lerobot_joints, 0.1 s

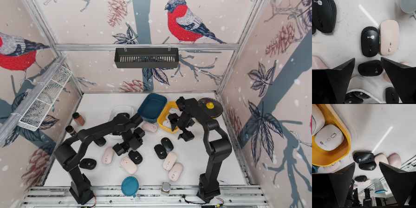R joints -40 105 82 -73 -17 76, 292 -176 106, -16 27 -95, -88 -47 2, 59. L joints 10 103 73 -61 5 96, 232 87 70, -7 -7 -100, -69 72 0, 63. Camera -135 -55 878, 65 0 -76, -1 -100 0
{"right_j1.pos": -40.2, "right_j2.pos": 105.1, "right_j3.pos": 82.4, "right_j4.pos": -72.8, "right_j5.pos": -17.4, "right_j6.pos": 75.8, "right_grip.pos": 69, "left_j1.pos": 10.0, "left_j2.pos": 102.8, "left_j3.pos": 73.2, "left_j4.pos": -60.9, "left_j5.pos": 5.4, "left_j6.pos": 95.7, "left_grip.pos": 73}

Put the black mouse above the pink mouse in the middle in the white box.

{"right_j1.pos": -35.3, "right_j2.pos": 100.9, "right_j3.pos": 74.5, "right_j4.pos": -75.3, "right_j5.pos": -17.9, "right_j6.pos": 59.4, "right_grip.pos": 69, "left_j1.pos": 14.5, "left_j2.pos": 100.9, "left_j3.pos": 70.7, "left_j4.pos": -61.0, "left_j5.pos": 8.0, "left_j6.pos": 98.6, "left_grip.pos": 73}
